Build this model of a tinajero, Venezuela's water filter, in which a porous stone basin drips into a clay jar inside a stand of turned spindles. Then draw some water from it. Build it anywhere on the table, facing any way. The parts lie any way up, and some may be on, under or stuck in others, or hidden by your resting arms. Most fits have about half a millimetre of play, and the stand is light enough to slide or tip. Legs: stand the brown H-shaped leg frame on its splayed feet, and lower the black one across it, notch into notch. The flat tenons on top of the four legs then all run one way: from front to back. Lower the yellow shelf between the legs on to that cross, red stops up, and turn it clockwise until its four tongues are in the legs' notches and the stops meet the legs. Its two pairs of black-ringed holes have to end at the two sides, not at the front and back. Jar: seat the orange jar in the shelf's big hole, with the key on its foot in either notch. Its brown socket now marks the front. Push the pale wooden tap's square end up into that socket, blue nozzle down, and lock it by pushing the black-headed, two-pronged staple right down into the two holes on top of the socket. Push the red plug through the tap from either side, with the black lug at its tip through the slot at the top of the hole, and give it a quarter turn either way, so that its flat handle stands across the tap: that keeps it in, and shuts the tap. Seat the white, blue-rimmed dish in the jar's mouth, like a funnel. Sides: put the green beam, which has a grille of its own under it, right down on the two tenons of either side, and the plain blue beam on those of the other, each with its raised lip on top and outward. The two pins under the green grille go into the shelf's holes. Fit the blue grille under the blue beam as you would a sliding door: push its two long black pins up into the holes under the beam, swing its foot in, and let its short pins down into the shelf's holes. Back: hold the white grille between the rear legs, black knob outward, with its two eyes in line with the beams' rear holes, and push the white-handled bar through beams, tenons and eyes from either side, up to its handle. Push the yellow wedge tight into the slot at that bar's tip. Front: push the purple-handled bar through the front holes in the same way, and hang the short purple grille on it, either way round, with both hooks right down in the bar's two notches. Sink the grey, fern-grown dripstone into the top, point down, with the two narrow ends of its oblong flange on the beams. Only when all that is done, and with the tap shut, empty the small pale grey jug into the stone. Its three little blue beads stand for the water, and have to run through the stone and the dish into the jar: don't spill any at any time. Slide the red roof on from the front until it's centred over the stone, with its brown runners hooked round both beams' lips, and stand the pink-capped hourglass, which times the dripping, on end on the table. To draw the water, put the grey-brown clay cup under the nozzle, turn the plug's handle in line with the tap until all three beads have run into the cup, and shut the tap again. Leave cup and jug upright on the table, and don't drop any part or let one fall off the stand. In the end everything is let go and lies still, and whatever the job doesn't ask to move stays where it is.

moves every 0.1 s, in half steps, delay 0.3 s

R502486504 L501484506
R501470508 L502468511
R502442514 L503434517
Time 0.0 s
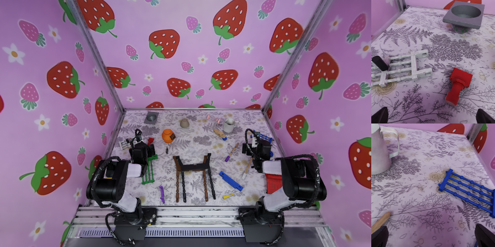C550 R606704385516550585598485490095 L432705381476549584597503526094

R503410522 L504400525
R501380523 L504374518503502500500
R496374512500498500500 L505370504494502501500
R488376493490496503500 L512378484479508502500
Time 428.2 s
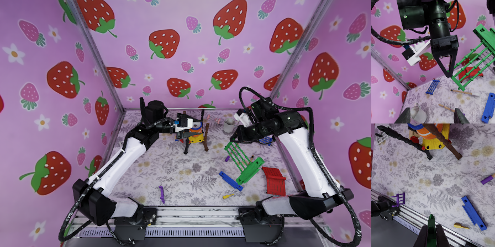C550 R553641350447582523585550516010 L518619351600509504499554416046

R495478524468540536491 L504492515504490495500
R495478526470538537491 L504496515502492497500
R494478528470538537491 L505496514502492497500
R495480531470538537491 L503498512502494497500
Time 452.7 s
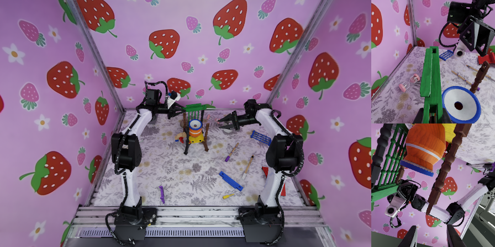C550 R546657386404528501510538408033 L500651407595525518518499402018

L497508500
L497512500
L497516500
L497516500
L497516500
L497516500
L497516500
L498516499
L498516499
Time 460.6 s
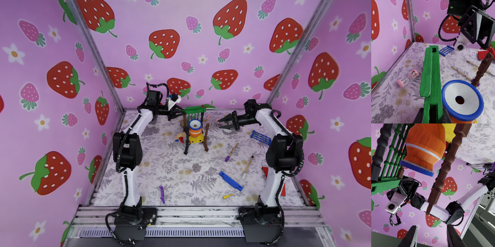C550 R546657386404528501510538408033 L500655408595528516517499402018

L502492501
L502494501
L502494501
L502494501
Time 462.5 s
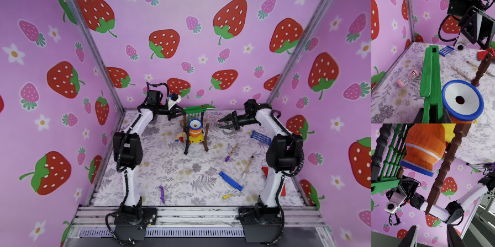C550 R546657386404528501510538408033 L500655408595528516517498402018

L498510499
L497510498
L498510496
L498510496
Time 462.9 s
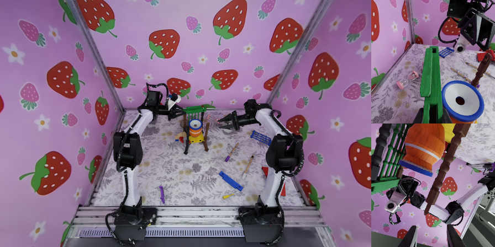C550 R546657386404528501510538408033 L500655408595526516517498401018

L498510499
L498508499
L498508499
L498508499
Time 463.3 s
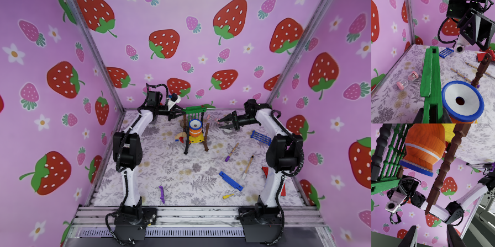C550 R546657386404528501510538408033 L500656408596525516517499401018

L498508499
L498506499
hold
hold
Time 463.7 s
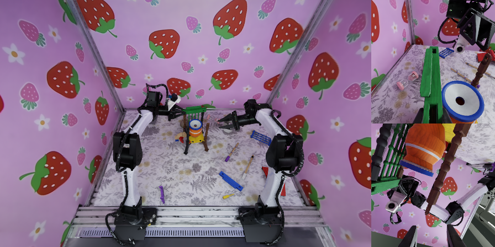C550 R546657386404528501510538408033 L500656408595525516517499401018

hold
hold
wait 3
L500498500
L500500500
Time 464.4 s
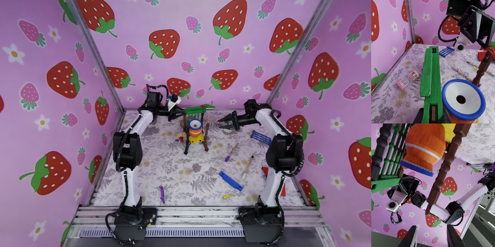C550 R546657386404528501510538408033 L500657408595526516517500401018

L500502500500500500519
L500500500500500500519
L500498500501500498517
L503484500508504493500
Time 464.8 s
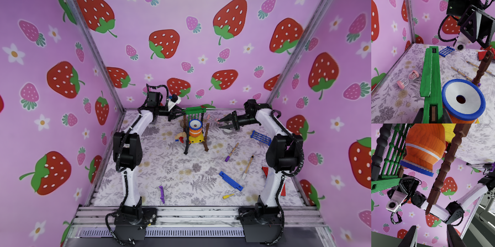C550 R546657386404528501510538408033 L500657408595527516517499402019

L506478499512506491500
L507474500512506491500
L507474500512506491500
L504476498509506492500
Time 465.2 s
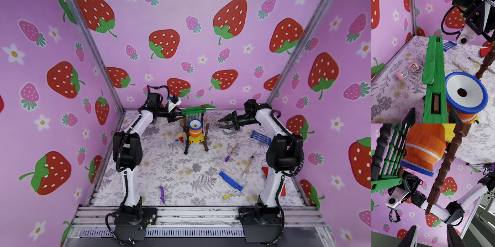C550 R546657386404528501510538408033 L499661408593531518520495402035

L502482497506504495500
L502488497
L501494498
L498496499
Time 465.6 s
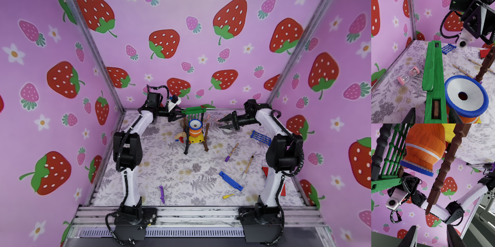C550 R546657386404528501510538408033 L500658408595527517518499402035

hold
hold
hold
hold
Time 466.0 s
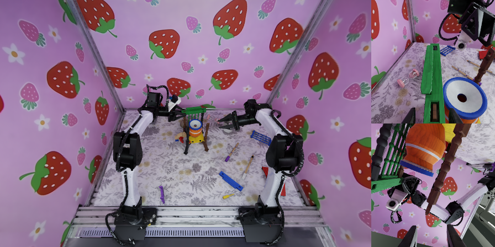C550 R546657386404528501510538408033 L500658408595527516517499402036

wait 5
R510494497502498497529 L484494498
R518488493505496494529 L467490498
R515488479511490488516 L453482493
R506492462517486483500 L440472491
R500504446521480478500 L439470485512502501500
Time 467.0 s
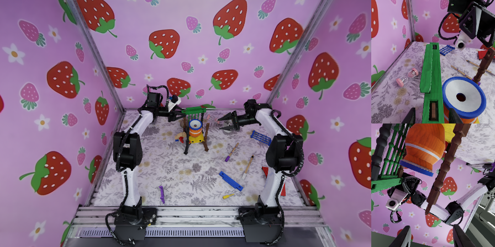C550 R546656385404528500512538408061 L499659407595528516517497402035

R496508435527474473500 L446472475518504506500
R493506425533470472500 L467486463529506511500
R490504416536466472500 L484494458538508516500
R493506415537464473500 L497512453545508520500
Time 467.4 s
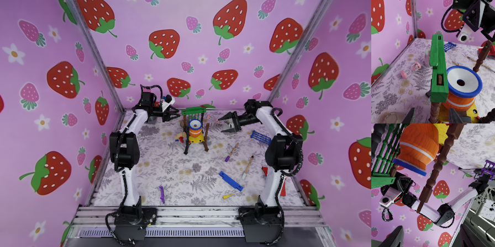C550 R546658381407537495522543412061 L489659407594529518520498402036

R496510420537462473500 L501528458547506524500
R501516424537462473500 L502540464550506527500
R505518426537460473500 L504542468554506528500
R508520429536460474500 L507542468557506527500
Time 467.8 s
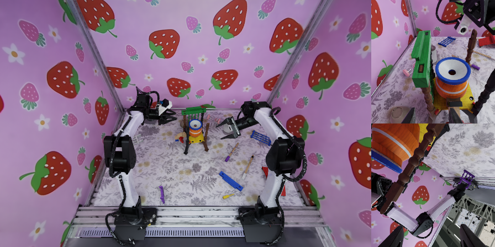C550 R544660370414550487541552425061 L487659399592533520516514402036

R508520432536460474500 L507540468559506528500
R511522434536458474500 L505538469559504528500
R515524436537458477500 L504536471560504527500
R518524441537458477500 L501538468559504528500
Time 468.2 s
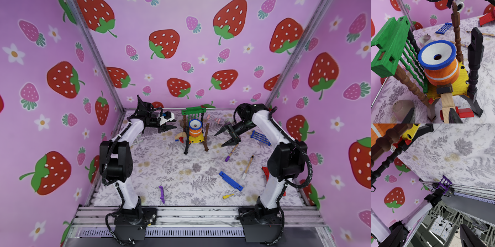C550 R543664361424562480560555443061 L487667391589540524509535407036

R520528445537458477500 L500538470557502527500
R521528451538456478500 L499532474554502525500
R522530454538454478500 L497528480549502521500
R524530458537454480500 L497518490543500516500
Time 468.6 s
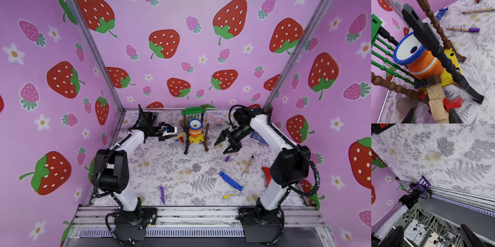C550 R544669351436573475576554464061 L488675382584545530500556417036

R526532462537454480500 L498514496537500514500
R529532464537454480500 L500504503527500510500
R529534467539454481500 L501498508520500507500
R531534471539454481500 L500494510514498505500
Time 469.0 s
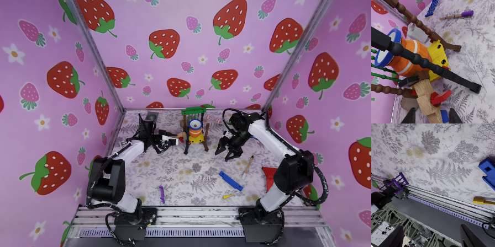C550 R546674343450582473586549489061 L488680377581546537494569428036

R532536474536454482500 L500498507508498503500
R533538479536454482500 L502498504506498502500
R533540482534454480500 L502500504506500502500
R536542484535454479500
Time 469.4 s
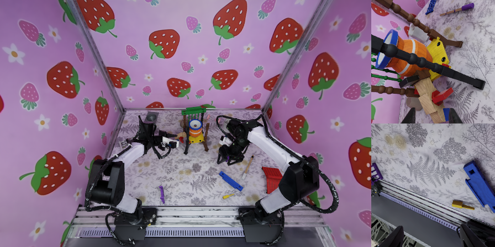C550 R549681337463590475590541514061 L488680377580546540492573432036

R537542487535454479500
R537546490535454479500
R538548493534454480500
R540554497534454480500
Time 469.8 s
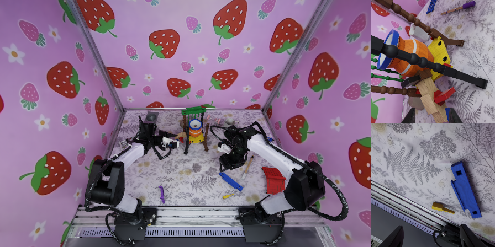C550 R553688332477595480588529538061 L488680378579545541492574434036

R539552501533456482500
R527536507528466486500
R521528513526472489500
R517524515522476491500
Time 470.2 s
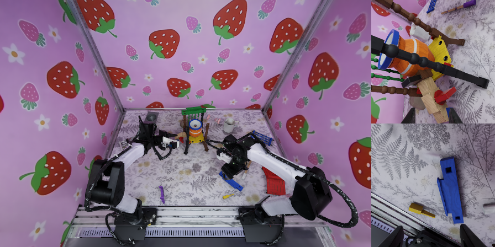C550 R559698328491599488580515559061 L488680378579545541491575434036

R518526509519480491500
R517522507516482492500
R511516508514486495500
R508512509512488497500
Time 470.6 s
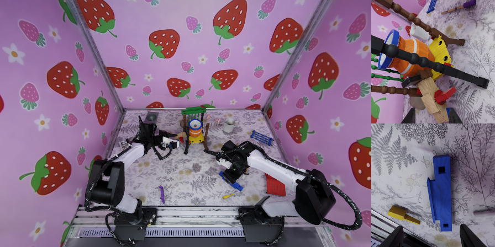C550 R562703328497600494573506568061 L488680378579545541491575434036

R507512508511490498500
R508512506511492498500
R508512506510492497500
R506508505508492499500
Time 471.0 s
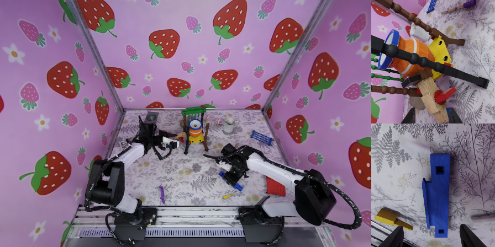C550 R563707328499600497570503571061 L488680378579545541491575434036

R505502506508494499500
R504500505506494499500
R504496505506496499500
R505496504506496499500
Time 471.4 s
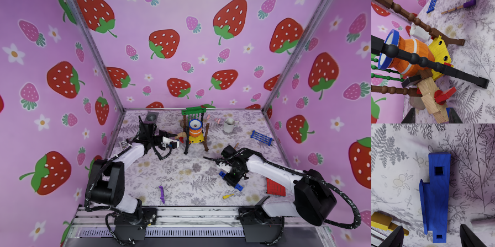C550 R564709328500600498569501573061 L488680378579545541491575434036

R505496504506496499500
R505496504506496499500
R503496502
hold
hold
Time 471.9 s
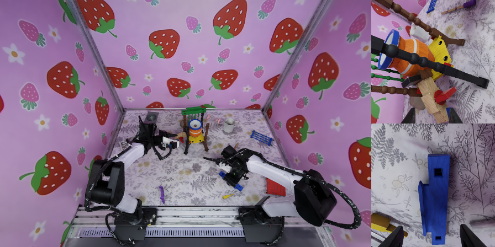C550 R564709328500600500568500573061 L488680378579545541491575434036

hold
hold
hold
R500514503
